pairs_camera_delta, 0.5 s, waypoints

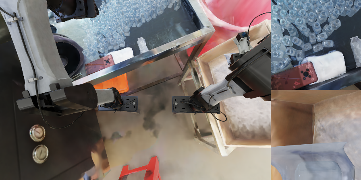R 475 -135 626, 14 -8 99, 97 -18 -16, 37. L -177 -267 452, 18 -27 95, 98 -3 -19, 92. Camera 669, -17 -22 -96

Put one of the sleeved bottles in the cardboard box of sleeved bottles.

R: position x=+27 y=+36 z=+140 rotation rx=+1.1 ry=-3.3 rz=-2.5 grip=-12 | L: position x=+0 y=+0 z=+0
